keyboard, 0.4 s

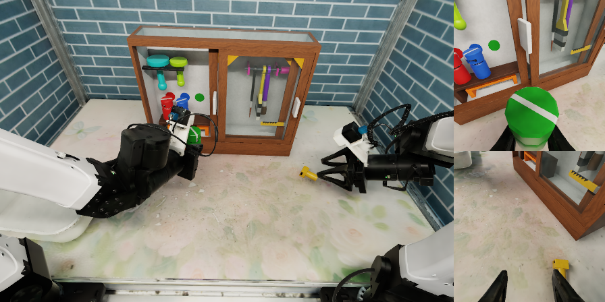R 252 409 390, -78 47 41, 45 -3 89, 46. L -70 373 422, 38 29 88, 91 3 -41, 34. Camera 522, 2 68 74, 100 -3 0

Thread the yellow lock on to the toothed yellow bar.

R> d31 f28 w20 e3 j1 x1 L> a8 f10 w28 i1 q7 x34
